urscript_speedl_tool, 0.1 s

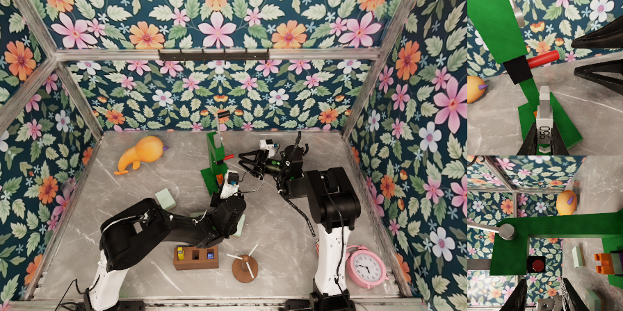R 24 723 579, -95 2 32, 2 100 1, 34. L -32 755 505, -5 15 99, 97 23 1, 13. Camera 885, -1 77 64, 100 1 0

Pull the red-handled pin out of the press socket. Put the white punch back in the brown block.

speedl(in_tool([-0.069, -0.024, -0.031, -0.06, -0.15, -0.87]), a=5) # right
rq_move(160) # right
speedl(in_tool([0.008, -0.013, -0.077, -0.93, -0.28, 0.49]), a=5) # left
rq_move(255) # left
